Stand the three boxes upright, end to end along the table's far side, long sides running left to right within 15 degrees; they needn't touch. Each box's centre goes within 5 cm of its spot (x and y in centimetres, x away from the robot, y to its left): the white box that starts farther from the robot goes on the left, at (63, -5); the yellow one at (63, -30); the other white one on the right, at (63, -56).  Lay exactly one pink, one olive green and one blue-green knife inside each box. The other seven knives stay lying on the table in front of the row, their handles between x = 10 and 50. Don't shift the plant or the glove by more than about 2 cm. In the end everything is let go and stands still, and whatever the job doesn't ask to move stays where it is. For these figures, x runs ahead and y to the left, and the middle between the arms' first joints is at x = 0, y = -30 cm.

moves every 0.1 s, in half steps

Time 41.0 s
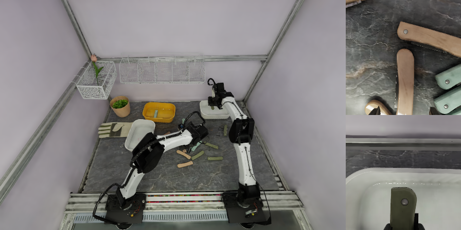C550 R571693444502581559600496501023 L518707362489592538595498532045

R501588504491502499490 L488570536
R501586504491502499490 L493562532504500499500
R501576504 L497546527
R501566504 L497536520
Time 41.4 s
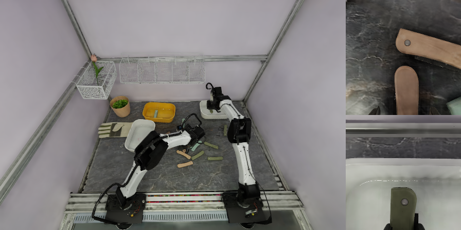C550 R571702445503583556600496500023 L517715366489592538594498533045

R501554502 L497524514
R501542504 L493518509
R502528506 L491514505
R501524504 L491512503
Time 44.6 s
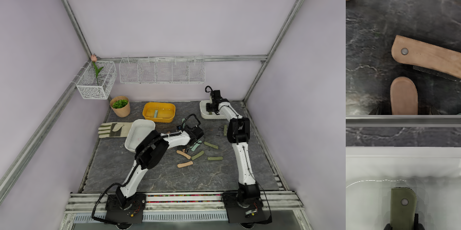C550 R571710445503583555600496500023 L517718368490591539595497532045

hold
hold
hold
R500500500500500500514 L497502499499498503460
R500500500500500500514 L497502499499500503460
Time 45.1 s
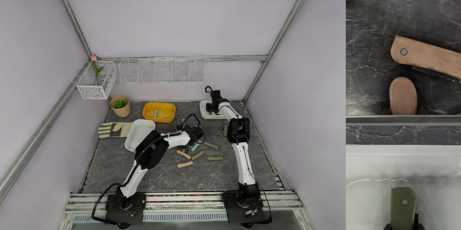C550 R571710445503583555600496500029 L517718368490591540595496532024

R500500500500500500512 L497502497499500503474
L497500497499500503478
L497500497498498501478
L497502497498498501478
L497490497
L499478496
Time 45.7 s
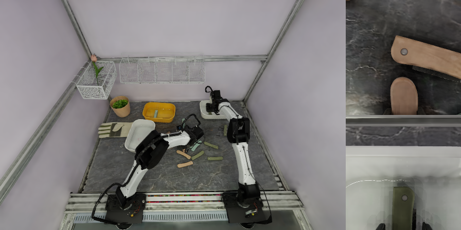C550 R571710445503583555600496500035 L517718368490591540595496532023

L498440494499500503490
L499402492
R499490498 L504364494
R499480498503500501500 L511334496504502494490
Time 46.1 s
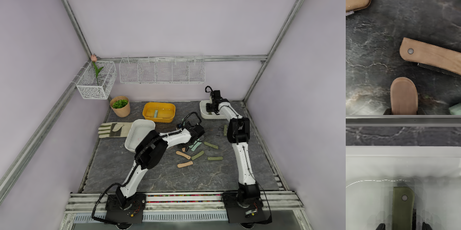C550 R571710445503583555600496500035 L516711367486592537595501532023

R500444500 L507332495504502492490
R500408500506500500500 L500344494504502494490
R497370492509500501500 L480386509499504496490
R494352483510502503500 L465422527495506498490
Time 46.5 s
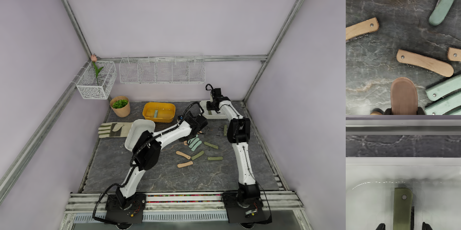C550 R571704445503583555600496500035 L516694370488592538595499531023

R483366440499506504500 L439442567492512496490
R469368409498512505500 L422444603493516492490
R446388375493516505511 L417450628496524489490
R419410357491516505511 L421462635498532488490
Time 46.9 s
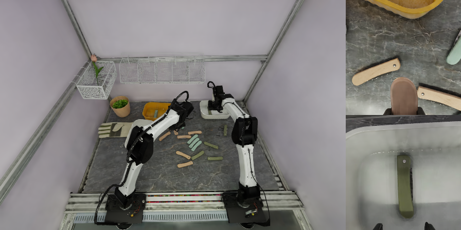C550 R569692431506586550600497494042 L500688386490593535596499530023

R390438361491514505506 L431484633501542491490
R380460367491514505500 L438498635502548493490
R371476389492516503500 L443504637508552493490
R366486406492516503500 L444500646514554491490
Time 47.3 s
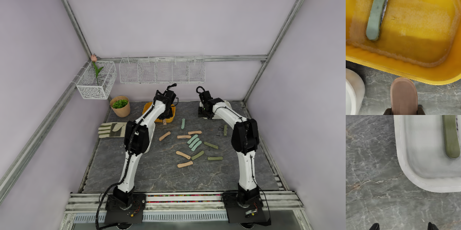C550 R547691411506590544600497491045 L484692407496594533599499514023

R360492431496514499500 L453496634518552491490
R358500447496514499500 L463492622521550493490
R372510474497514497500 L490486584519540493490
R389524482495514493500 L511480555515532495490
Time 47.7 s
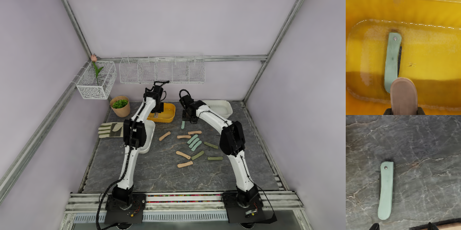C550 R521692405506590544599499489045 L472696423502593537600499498023

R439522484495512491500 L524472532512522493490
R473508484495512491500 L527468522512516491490
R503492484495508493500 L526470512510510492490
R511480494501506496500 L525472510510508492490
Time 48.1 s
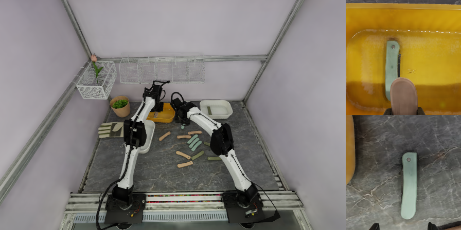C550 R513696404508591541599497486045 L472696425504592538600499492023

R512482491501504496500 L525472510510506492490
R510484492 L525470510509506490490
R510484492 L526466512511506490490
R508484493 L526464514511506490490
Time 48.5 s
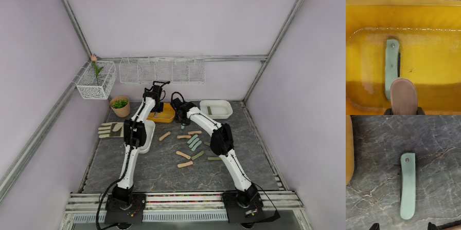C550 R513696404509591541599497485045 L472697424504593537600500491023

R508484493 L524464515512504491490
R508484493 L526464514512504491490
R508484493 L524464515512504491490
R508484493 L524464515511504490490
R508484493 L524464515511504490490
R508484493 L524464515511504490490
R508484493 L524464515511504490490
R508484493 L526464514512504491490
R506484494 L526464514512504491490
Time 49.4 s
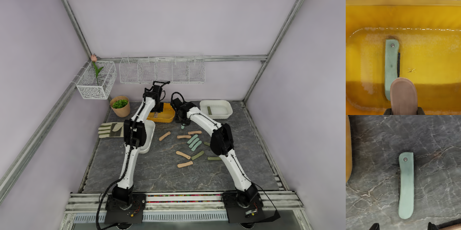C550 R514696404510591541599496485045 L472697424504593537600500491023

R506484494 L524464515512504491490
R504484494 L524464513511504490490
R504484494 L524464513511504490490
R504484494 L524464515511504490490
R504484494 L524464515511504490490
R504484494 L524464515511504490490
R504484494 L526464514512504491490
R504484494 L526464514512504491490
R504484494 L526464514512504491490
R504484494 L524464515511504490490
R504494501 L527472511507504491490
R505504507 L528482507505504492490
R504526518 L533508499498502494490
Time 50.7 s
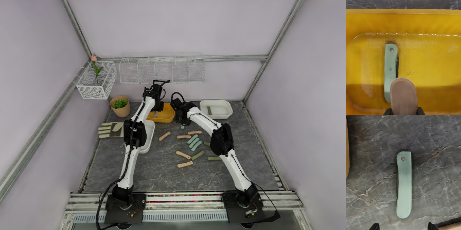C550 R514696404511591541599495484045 L473695425505592539600499491023

R504548528 L538538488490502495490
R505570538 L541558485484502497490
R506590540 L539566484483500495490
R505590537 L531560487488498496490
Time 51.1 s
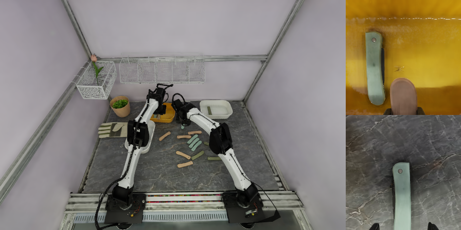C550 R515702408511590542598496482045 L476703423504595532599500489023

R501578532 L528556490492498495490
R497556527500496500500 L527568492492498495490
R494540524 L526576495494498494490
R492526518 L523562498496500495490
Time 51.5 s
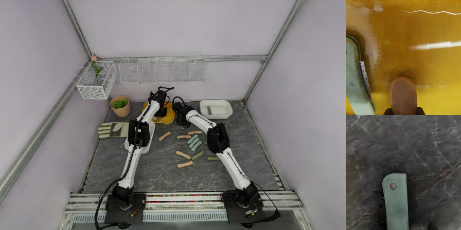C550 R517713411514591540598493482045 L478710421504596529599499490023

R491516516 L518546502498498494490
R490506514 L518524504500498494490
R490504512 L519508506504498492490
R491506512 L517502507504500492490
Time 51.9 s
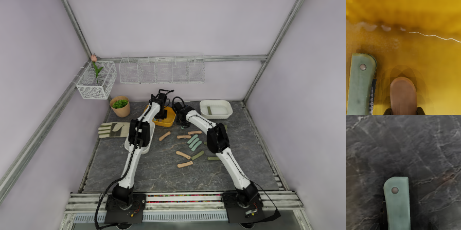C550 R517713412513591540598494482045 L478715421503596527599500490023

R493508509 L517500505502500493490
R493510509 L517492505504500492490
R493510509 L517492505504500494490
R493508509 L517492505502500495490
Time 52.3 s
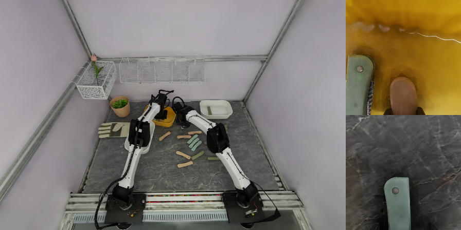C550 R517713412513590541598494482045 L478716421504596527599499490023

R493508509 L516492503502500495490
R493510509 L516492503502500493490
R495510508 L515492501502500493490
R495510508 L516492503502500493490
R493510509 L515492501
R494510506 L515492501
R494510506 L515492501
R494510506 L516492503
R494510506 L515492501
R494510506 L513492502
R494510506 L513492502
R494510506 L513492502
R494510506 L513492502
R496508506 L513492502
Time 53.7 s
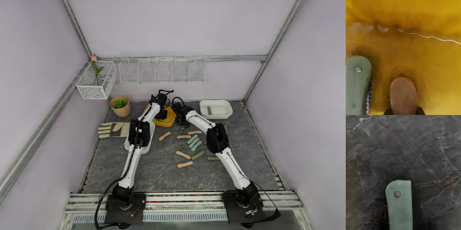C550 R516714413513590541598494483045 L478716421504596528599499490023

R495502504 L513492502
R496502501 L513492502
R496502501 L511492502
R496502499 L510492503
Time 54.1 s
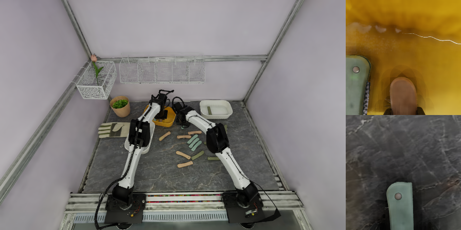C550 R516714413513590541598494483045 L479716421505596528599498490022

R496502499 L510492503
R496502499 L510492503
R496502499499500503460 L510492503501500497514
R496502499499500503460 L510492503501500497514
R496502499499500503475 L510492503501500497513
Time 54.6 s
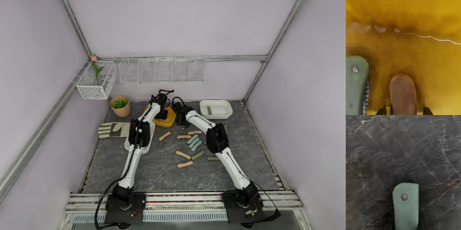C550 R516714413513590541598494483023 L479716421505596528599498490035

R497502499499500503478 L508492504
R497502499499500503478 L507492502
R497502499499500503478 L505496502
R497490497 L504490499504500499500
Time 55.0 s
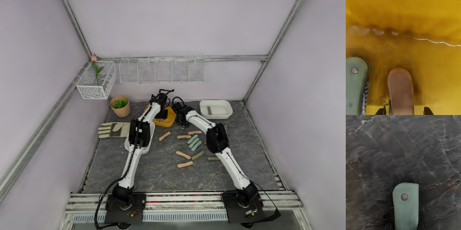C550 R516714413512590541598494483023 L480715421506596528599497490035

R495480493 L503478501
R495446487 L503440501508500497500
R497412480499498503490 L504392505513498495500
R522392490501496502490 L510356498515502495500
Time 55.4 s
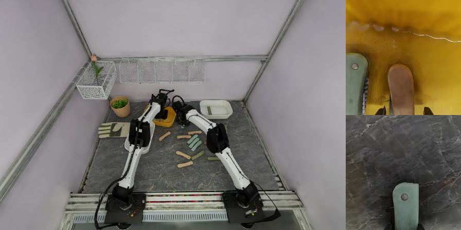C550 R516710413512591541599494484023 L480713421506596528599497490035

R547382502501494504490 L517330488517504494500
R591376527506492504490 L537338448511514496500
R629370556511492507490 L555358412506522498500
R654378572515490505490 L576392375502534499500
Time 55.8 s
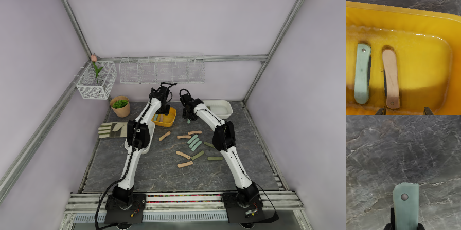C550 R526700416510591540599495485023 L484695416508595531599496486035

R656394580517486507490 L591418359502542499500
R647416577518480504490 L596442355504546499500
R635430574520476501490 L600450366509548495500
R628442577523474500490 L600464370514550491500
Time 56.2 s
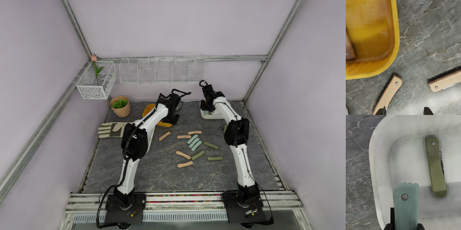C550 R560691431509589545599498486023 L501688387514596524592497461035

R626448584529472498490 L598472371516552490500
R601460580528472496490 L598486371517554488500
R581478571526474495490 L604494375517556488500
R539492550518480496490 L603510380516556486500
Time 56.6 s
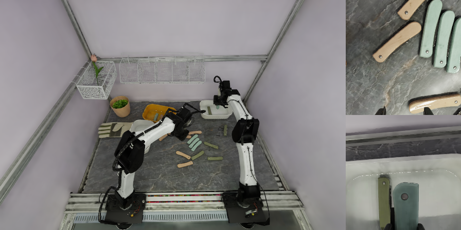C550 R582687441507583555600496492023 L515691362521596520577496436035

R506500528512482498490 L602520382516556486500
R479492518509486501490 L590524395514550484500
R475484513509488501490 L581520411513544483500
R478484510507492502490 L562502448513530483500
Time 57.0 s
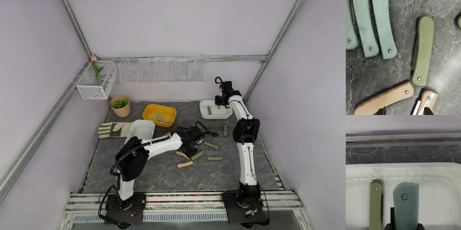C550 R583689443506582557600495496023 L526700343527595514559496419035

R480484509507494502490 L544486475513520483500
R480484509507494502490 L526472501512510485500
R480486509507494502490 L515472507510504488500
R479486507507494502490 L508472505507504489500
